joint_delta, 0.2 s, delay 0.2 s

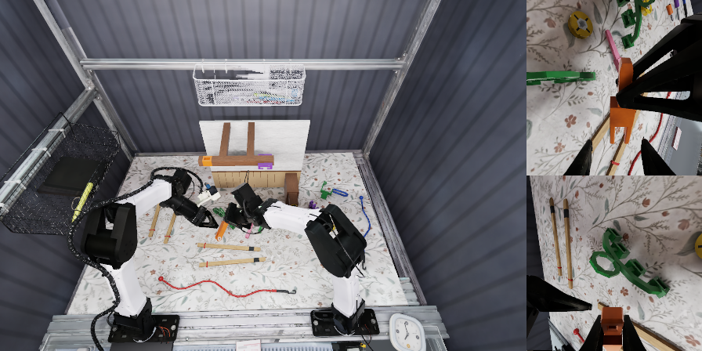R joints 44 110 71 -11 -14 58, 329 68 89, 29 61 -74, -5 -76 -65, 15. L joints -11 110 77 -59 45 31, 309 120 92, -18 -69 -71, -59 -50 63, 40. Camera -131 -53 891, 64 -2 -77, -2 -100 0

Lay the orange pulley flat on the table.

R500500500500500500485 L501489499486500511501
